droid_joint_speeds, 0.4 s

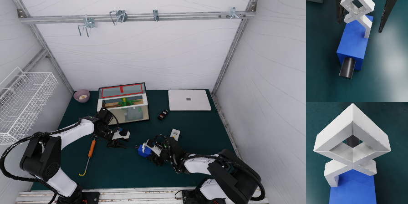R joints 40 79 17 27 -21 -15, 213 -48 56, 36 77 -53, 91 -42 0, 63. L joints -20 96 59 -45 49 76, 245 85 99, -16 -74 -65, -98 20 1, 38. Camera -129 -75 856, 67 0 -74, -2 -100 -2

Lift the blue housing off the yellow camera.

[0.00, 0.00, 0.00, 0.00, 0.00, 0.00, 0.43, 0.00, 0.00, -0.01, 0.01, 0.00, 0.00, 0.60]
